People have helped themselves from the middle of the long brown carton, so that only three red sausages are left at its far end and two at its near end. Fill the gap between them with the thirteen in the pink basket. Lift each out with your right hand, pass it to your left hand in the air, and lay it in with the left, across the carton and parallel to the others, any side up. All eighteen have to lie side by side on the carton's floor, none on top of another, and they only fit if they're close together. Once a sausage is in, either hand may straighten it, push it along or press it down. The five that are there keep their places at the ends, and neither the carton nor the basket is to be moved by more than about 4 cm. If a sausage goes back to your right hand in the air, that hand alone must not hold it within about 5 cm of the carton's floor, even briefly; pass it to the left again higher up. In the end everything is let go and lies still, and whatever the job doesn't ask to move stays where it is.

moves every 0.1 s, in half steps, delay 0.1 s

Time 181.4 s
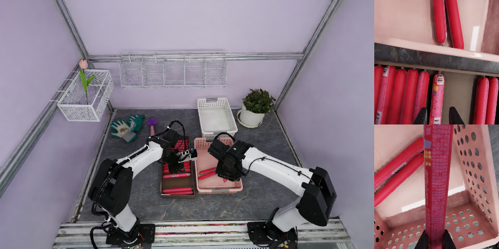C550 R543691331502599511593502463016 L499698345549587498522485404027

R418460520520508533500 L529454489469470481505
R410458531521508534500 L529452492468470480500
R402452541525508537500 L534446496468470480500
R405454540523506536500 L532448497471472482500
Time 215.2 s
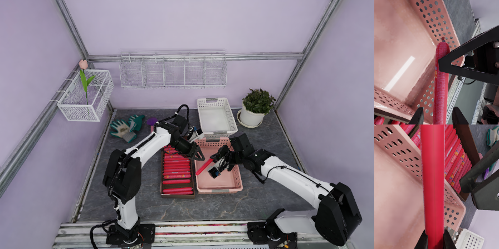C550 R530683350438569536452429552016 L518678347575561477548424455032

R497488508 L501484493
R498492506 L501484493
R499494504 L501486493
R500496503 L501494496
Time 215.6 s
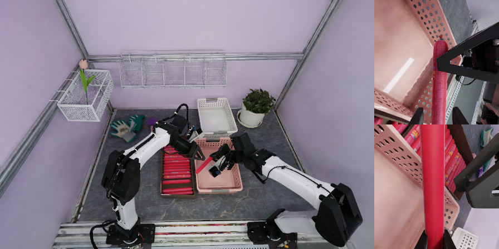C550 R529682351437568537452428550016 L518676346577560478546424454032

R500496503
R499496502 L500504497
R499496502
hold
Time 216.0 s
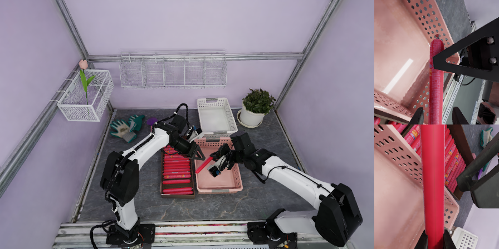C550 R529682351437568537452428550016 L518676346577560478546424455032

hold
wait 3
L511512493499506502500
L521524486498510503500
L529534482496512505500
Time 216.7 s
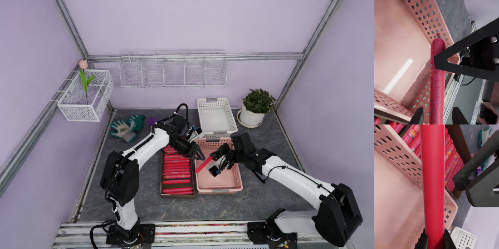C550 R529682351436568537452428550016 L519676345577560478546424454032

L534544479495516506500
L526540490496512505500
L514528501498506503500
L507514508
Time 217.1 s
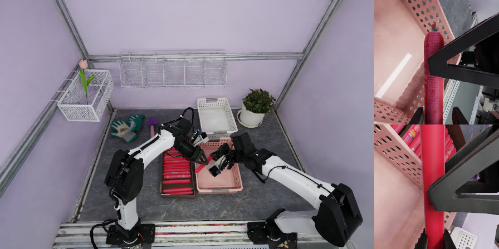C550 R529682351436568537452428550016 L522680342574561471545423454032

L505510509
L505510509
L505510509
L505510509502502501478
L504506505502502501478
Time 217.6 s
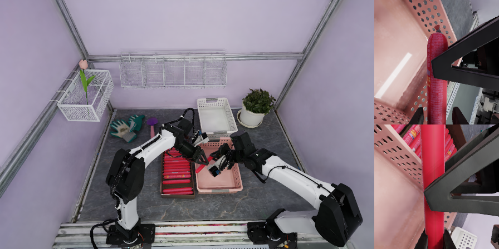C550 R529682351437568537452428550016 L523681342574560471545423454019

L502504504503502500488
L500502503502500501495
R500500500499500502514 L499504502502500501495
R499500502499500502512 L497504500502500501495
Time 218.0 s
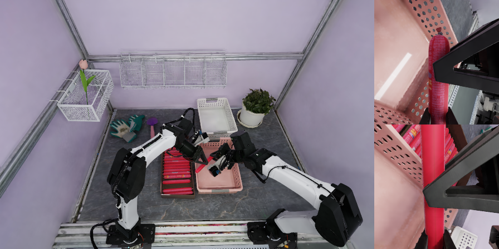C550 R530682352437568537452428550023 L523682343574560471544423454016

R505496496494504501508 L489510501506504502505
R511490493491506498500 L480516502509506505500
R524488483481512495500 L455524490517514511500
R537486475472518493500 L432530473523520516500
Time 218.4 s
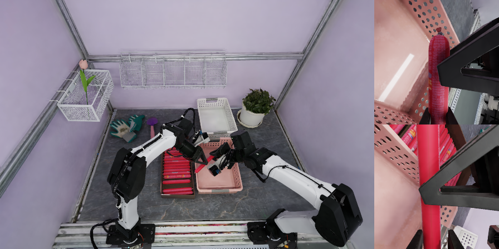C550 R530680351437569536453429553028 L522683343573562471542426447016

R536492477475518493500 L437526471517516514500
R537500475473518492500 L426518455519516515500
R536508477470518489500 L425504447523518513500
R538510481473518489500 L425500444523516510500
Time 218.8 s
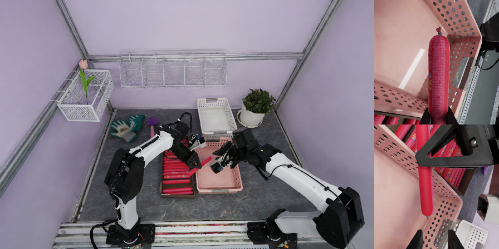C550 R533677349441574532456437563028 L514688339566570472541435437016

R535504491469522488500 L422508447526520512500
R532504495464524487500 L421520451529522515500
R531502499458528485500 L424528454531526519500
R535506497457528484500 L426530458532528520500
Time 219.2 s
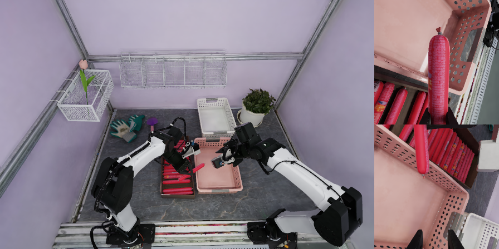C550 R536673350445578529461446574028 L503690332559577475537447424016

R539510490454528482500 L436526465535528520500
R541512486452528480500 L439524468535528520500
R539510485452528480500 L447520474536526518500
R541510484451528482500 L455518480538528520500
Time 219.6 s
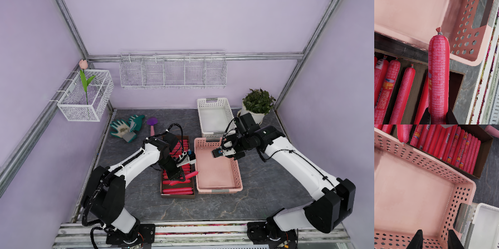C550 R539670351452585520469461587028 L495694328549585481529463412016

R539510482451528482500 L459516484538528520500
R540510481451528482500 L467514484538528520500
R537508478451526482500 L469512484536526518500
R536508477452524483500 L473510486535524517500
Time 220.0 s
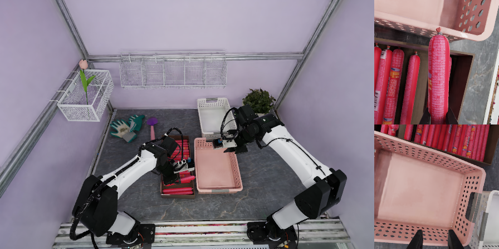C550 R543667353458590511479479596028 L491696325540591491517483403016

R530512475458518485500 L477508490527518514500
R522516479467514487500 L481508492520512510500
R515516484473510489500 L485506491514506508500
R511514493476508492500 L487506487509504507500
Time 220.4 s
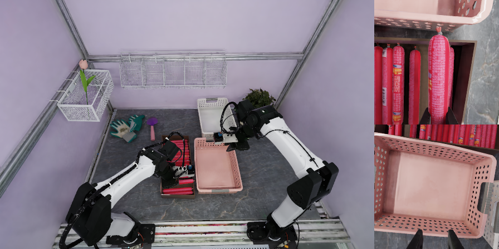C550 R545666352462593503486492599028 L490696325535594498509494401016

R508512499481506492500 L488504486509504505500
R510514497481506492500 L487504487508502503500
R509516492484504495500 L489504489505500504500
R510516487485502493500 L490502490
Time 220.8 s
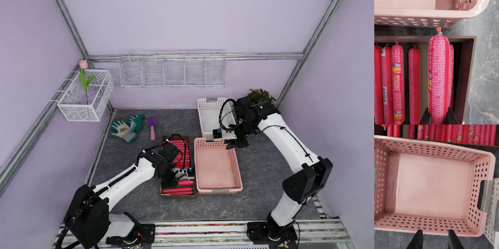C550 R545666355463593501489495599028 L489697324533594500506498400016

R509518485486502495500 L492502491
R508516486488502496500 L492502491
R507518488488502496500 L492500491
R507518488488500496500 L493500492
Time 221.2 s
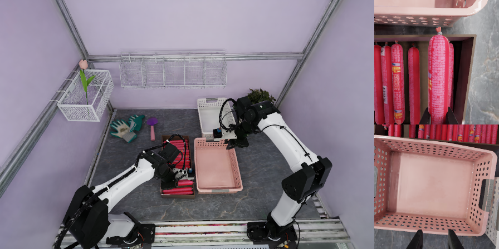C550 R545666354463593500489496599028 L489697323533594501506499400016

R506516489488500496500 L494500495
R505514491491500495500 L495502496
R502510494 L498502496
R501502496
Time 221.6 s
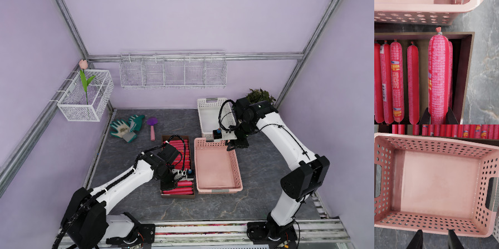C550 R546668353465594496489500599028 L488697323533595501506499400016

hold
hold
hold
hold
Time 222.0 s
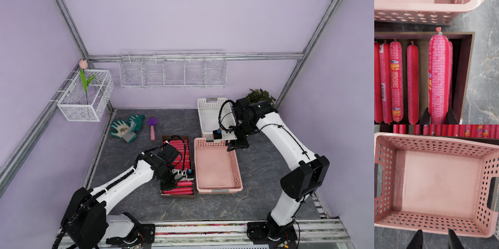C550 R546668353465594495489501599028 L488697323533595501507499400016

L501508511
L504514524
L505532539
L506548551
L506556545
L505560529506502495500
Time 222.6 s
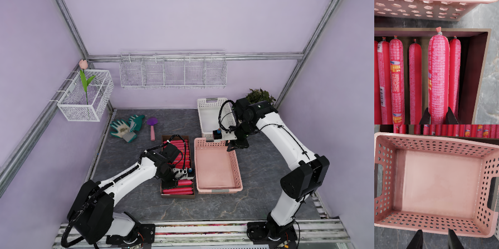C550 R546668353465594495489501599028 L488703327530595499508497400016

L503554512504502495500
L501542508504502495500
L506524512505502494500
L504514511505502494500
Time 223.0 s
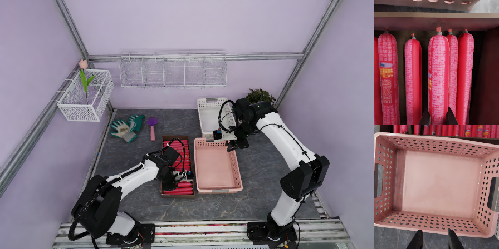C550 R546668353465594495489501599028 L487710326531595500507498400016

L504506511
L504504511
L505502509
L504502508
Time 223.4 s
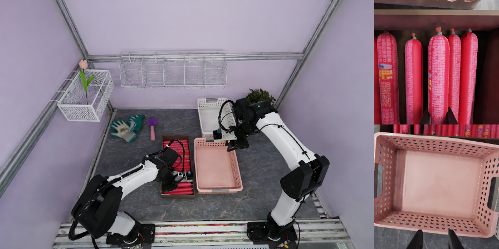C550 R546668353465594495489501599028 L488711327531595501507499400016

L502502507
L504502505
L504502501498502499514
L504504498498500499507
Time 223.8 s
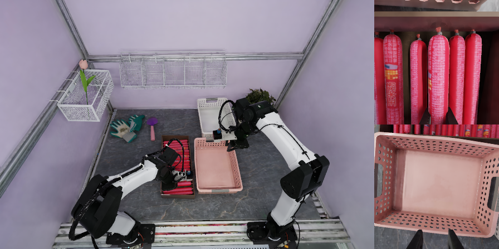C550 R546668353465594495489501599028 L488711328533595502507500400019

hold
hold
L500492497
L500484497
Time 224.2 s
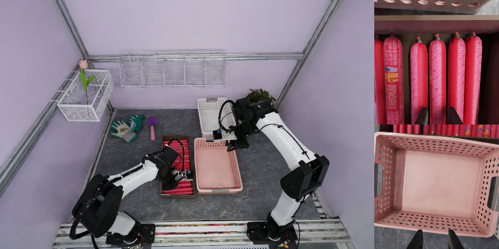C550 R546668353466594495489501599028 L488711328533594502507500400023

L492458504
L487432510
L476404534501500496500
L463390547
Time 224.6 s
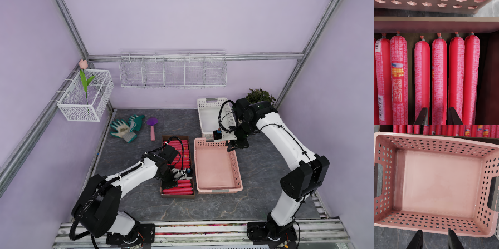C550 R546668353466594495489501599028 L486702333534594503509500400023

L455388554498502496527
L455390551497506498527
L458400551491508498516
L458404551488508499500
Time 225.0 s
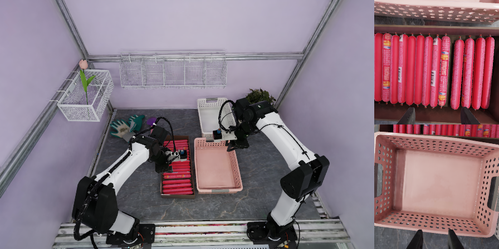C550 R546668353466594495489501599028 L481686345537592507510504401049

L470430535488508499500
L480456512489508501500
L491480493487508500500
L495488491489506501500
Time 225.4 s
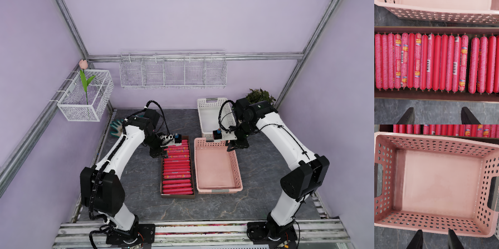C550 R546668353466594495489501599028 L477677353538592505508502400049

L496486499493504499500
L495484504
L494482508
L494484508
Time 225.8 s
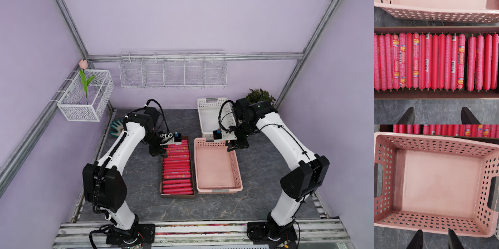C550 R546668353466594495489501599028 L477676355539592503507501400049

L496486505
L497488498
L498490493
L498492493
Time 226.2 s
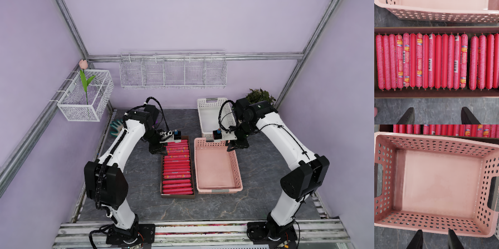C550 R546668353466594495489501599028 L477675356539592503506500400049

L498492496
L498492496
L498492496
L498496496
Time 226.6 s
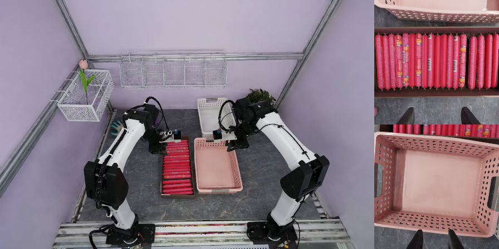C550 R546668353466594495489501599028 L477674356539592502506499400049

hold
hold
hold
hold
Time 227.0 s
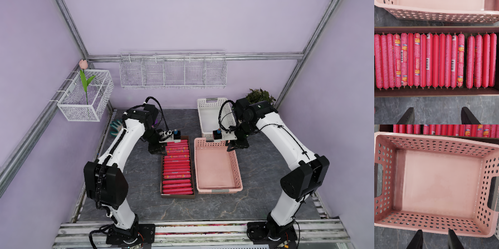C550 R546668353466594495489501599028 L476674355539592501506499400049

hold
hold
hold
hold
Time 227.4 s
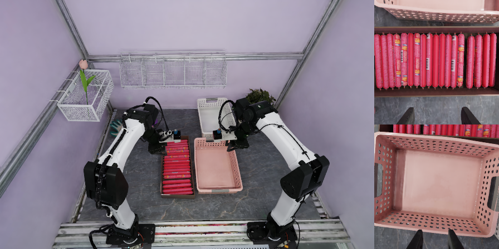C550 R546668353466594495489501599028 L476674355539592501506499400049

hold
hold
hold
hold
